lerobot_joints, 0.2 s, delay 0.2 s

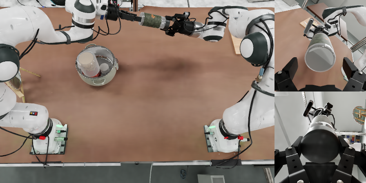R joints 6 23 4 -121 106 79 -47, 515 -150 362, -7 94 34, -14 33 -93, 66. L joints -4 9 -36 -112 -87 140 74, 503 -12 409, 8 -94 -34, -78 -27 57, 88. Camera -223 -5 1148, 39 0 -92, 0 -100 0
{"right_j1.pos": 6.2, "right_j2.pos": 22.8, "right_j3.pos": 3.9, "right_j4.pos": -120.9, "right_j5.pos": 106.1, "right_j6.pos": 78.7, "right_j7.pos": -46.9, "right_grip.pos": 76, "left_j1.pos": -4.3, "left_j2.pos": 8.9, "left_j3.pos": -35.8, "left_j4.pos": -111.6, "left_j5.pos": -86.6, "left_j6.pos": 139.6, "left_j7.pos": 73.5, "left_grip.pos": 99}

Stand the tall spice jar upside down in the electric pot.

{"right_j1.pos": 6.0, "right_j2.pos": 22.7, "right_j3.pos": 4.2, "right_j4.pos": -121.5, "right_j5.pos": 106.0, "right_j6.pos": 78.6, "right_j7.pos": -46.7, "right_grip.pos": 30, "left_j1.pos": -4.3, "left_j2.pos": 8.9, "left_j3.pos": -35.8, "left_j4.pos": -111.6, "left_j5.pos": -86.6, "left_j6.pos": 139.6, "left_j7.pos": 73.5, "left_grip.pos": 100}
